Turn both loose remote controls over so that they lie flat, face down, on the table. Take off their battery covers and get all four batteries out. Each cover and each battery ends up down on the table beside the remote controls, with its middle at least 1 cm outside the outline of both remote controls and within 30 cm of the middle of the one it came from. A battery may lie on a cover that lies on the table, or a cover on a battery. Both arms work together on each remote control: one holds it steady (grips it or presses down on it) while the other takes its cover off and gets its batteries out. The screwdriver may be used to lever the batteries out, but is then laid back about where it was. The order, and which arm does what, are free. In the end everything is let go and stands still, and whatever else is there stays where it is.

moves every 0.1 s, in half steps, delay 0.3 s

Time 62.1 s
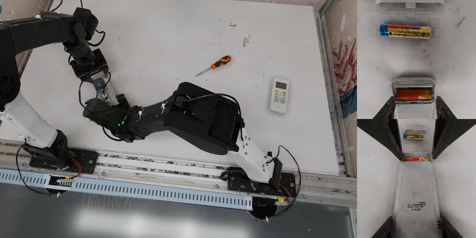C567 R440681341460557572587499549055 L430679360505600502586495550049

L500510498
L500510498
L500510498
L500510498
L500508498
L500508498
L500506498
L500508498498500502495
L500506498498500502495
L500506498498500502490
L500506498498500502490
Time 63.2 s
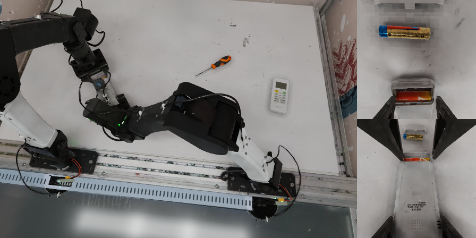C567 R440681341460557572587499549055 L430679360505600503586494550049

L500506498498500502491
L500506498
L500506498
L498506498
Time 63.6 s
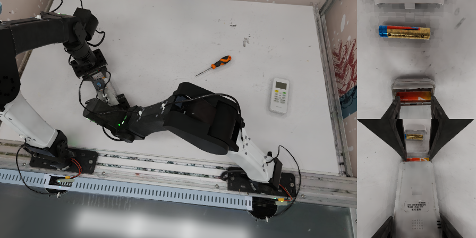C567 R440681341460557572587499549055 L430679360505600503586494550035

L498506498
L498504498
L498504498
L498504498
L496504498
L496504498
L496504498
L498504498
L498504498
L498504498
L498504498
L498504498
L498504498
L498504498
L498504498
L496480500
L494456503
L496458502500500500514
L502464502502500498514
L506474499502500498508
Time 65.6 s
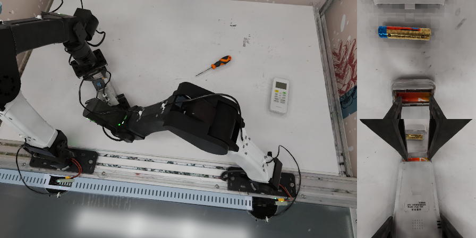C567 R440681341460557572587499549055 L429679360504600502586495550033

L506474503
L505474506
L505474507506500495500
L505474509506500495500
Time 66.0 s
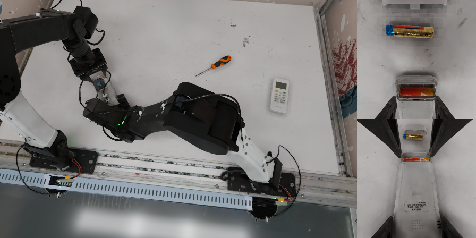C567 R440681341460557572587499549055 L429678359503600500586497550046

L507474509506500495500
L507474509506500495500
L507474509506500495500
L507474509506500495500
L507474509506500495500
L507476509506500495500
L507480507506500495500
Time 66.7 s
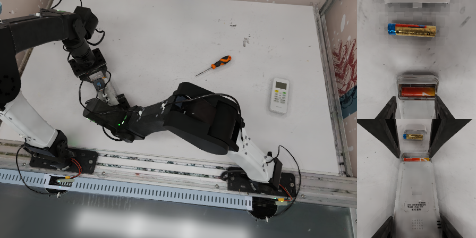C567 R440681341460557572587499549055 L429677359502600500586498550046

L506484503506500495500
L504488502
L504492502
L504496500
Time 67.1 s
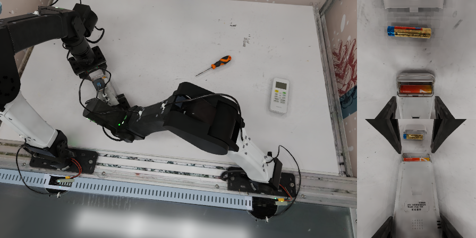C567 R440681341460557572587499549055 L429676360503600501586497550046

L504496500
L504496500
L504496500
L504496500
L504496500
L502498500
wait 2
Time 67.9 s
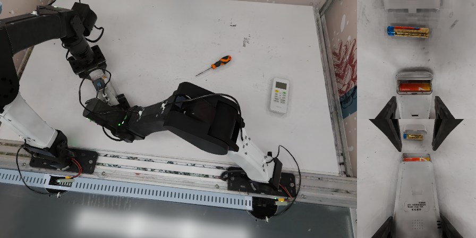C567 R440681341460557572587499549055 L429675360504600502586496550046

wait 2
L500508500
L498514500
L498520500
L496524500498500502500
L496524500
L496522502
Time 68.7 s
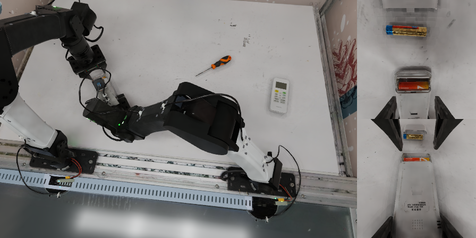C567 R440681341460557572587499549055 L430674360504600503586495550046

L496522498
L496520498
L496520496
L496520496
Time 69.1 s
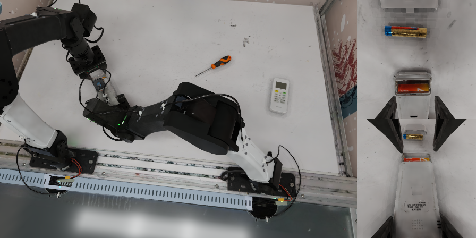C567 R440681341460557572587499549055 L430675360505600504586494550046

L496520496
L496520496
L496520496
L496516496
L496510498
L496504500
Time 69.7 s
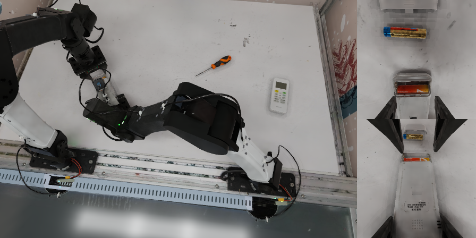C567 R440681341460557572587499549055 L430676360505600503586494550046

L496502500
L496502500
L496502498
L496502498
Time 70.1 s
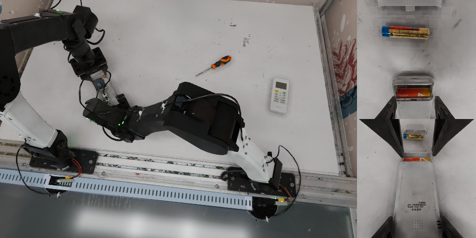C567 R440681341460557572587499549055 L430677360504600502586495550046

L496502498
L496502498
L496502498
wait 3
L498506502
L498512502
L500518500
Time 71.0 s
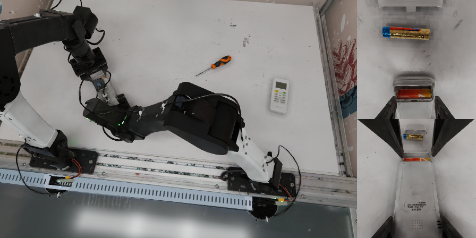C567 R440681341460557572587499549055 L429678360504600502586495550046

L500514500
L500506502
hold
hold
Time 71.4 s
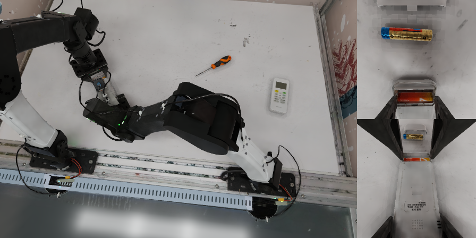C567 R440681341460557572587499549055 L429679360503600502586496550046

hold
L500502500498500498495
L500502500498500498495
L502502500500500498490
L502502502500500498490
L502502500500500498490
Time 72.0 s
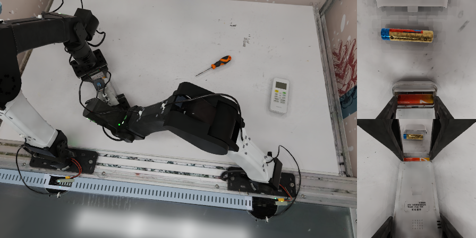C567 R440681341460557572587499549055 L429680360503600502586496550044

L502502500498500498495
L502502500498500498495
L502502500498500498495
L502502500500500498505
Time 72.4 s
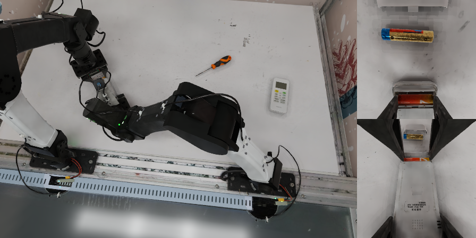C567 R440681341460557572587499549055 L429680360503600502586496550042

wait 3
R500502500 L502492498
R500508500 L500480498
R500506500 L502472500
R500506500 L502464502
R500506502 L502462502
R500506502 L502458502
R500506500 L502456502
R500506500 L502456502
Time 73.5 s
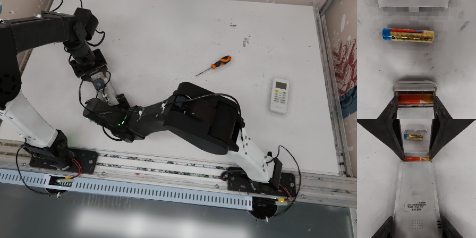C567 R440681341460557572587499549055 L429679360503600502586496550043

R500506500 L502456504
R500502500 L503460506
R500500500 L503464508506500497500
L503466508506500497500
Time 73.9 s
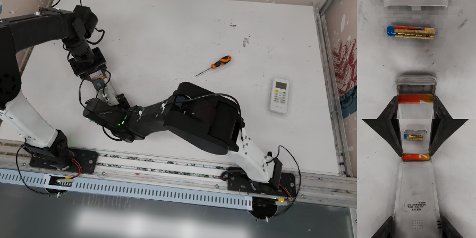C567 R440681341460557572587499549055 L429677360503600500586498551043

L503468510508500497500
L505470507508502497500
L505470507508502497500
L505470507508500497500
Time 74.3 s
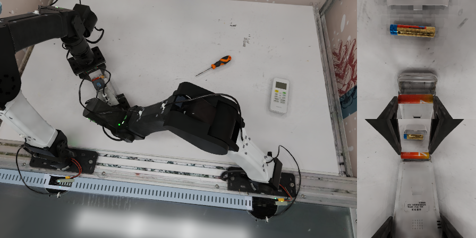C567 R440681341460557572587499549055 L428676359503600499586498551043

L505470507508500497500
L505470507508500497500
L505470507508500497500
L505470507508502497500
L505472507508502497500
L503482506
L502490504
L502492502
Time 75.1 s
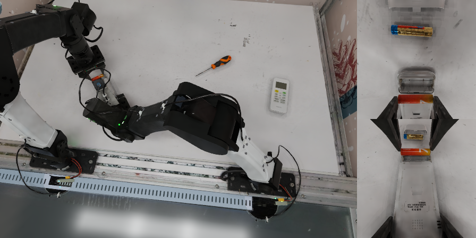C567 R440681341460557572587499549055 L429674360503600501586497551043

L502492504
L502492504
L502492504
L502492504
L502492504
L502492504
L502494504
L502494504
L500496502
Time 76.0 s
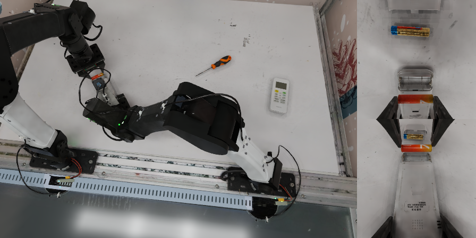C567 R440681341460557572587499549055 L429673360504600502586496551043

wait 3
L487502524498500502500
L475506543496500504500
L473510543497500506500
L474530533493500507500
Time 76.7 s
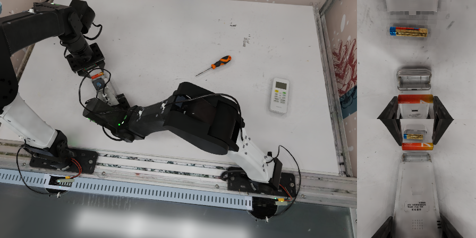C567 R440681341460557572587499549055 L429672361504600502586495550043

L474538521489502509500
L475538525491502509500
L478532519493502509500
L485534508495500507500
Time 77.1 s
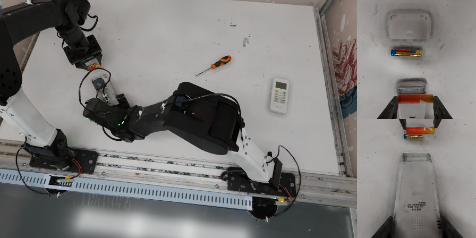C567 R440681341460557572587499549055 L426672368504600503586495551043

L488534503496500504500
L490538503496500504500
L492544501496500504500
L492548497494500505500
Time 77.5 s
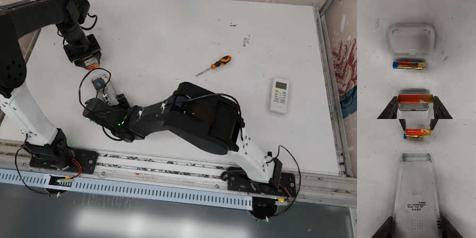C567 R440681341460557572587499549055 L424674370502600501586497550043

L493544493493500505500
L491544493493500505500
L491542491493500505500
L493540491493500505500
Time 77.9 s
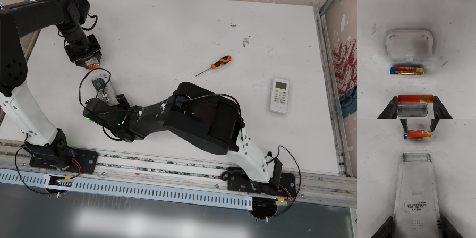C567 R440681341460557572587499549055 L424676372502600503586497550043

L493536489493500505500
L491534489493500505500
L493532489493500505500
L493532489493500505500
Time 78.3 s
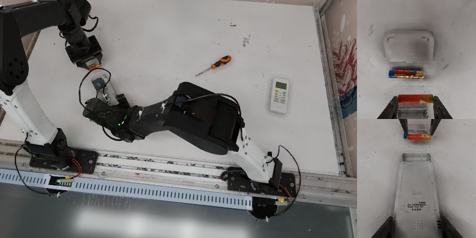C567 R440681341460557572587499549055 L424677372502600502586497550043

L491532489493500505500
L493532489493500505500
L493532489493500505500
L493532489493500505500
L490532487493500505500
L490532487493500505500
L493528489494498505500
L493522493496498504500
L493520495
L493518495
